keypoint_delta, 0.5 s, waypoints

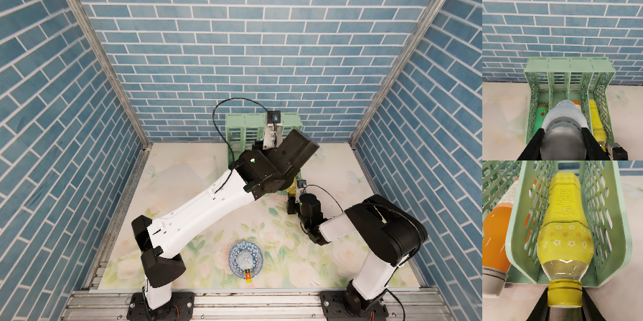R 233 764 440, -11 47 87, 99 2 11, 28. L 80 415 410, -2 39 92, 100 -3 4, 37. Camera 800, 1 77 64, 100 -1 0

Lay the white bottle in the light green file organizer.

R498500499484503497521501501 L506510506476498501510497500
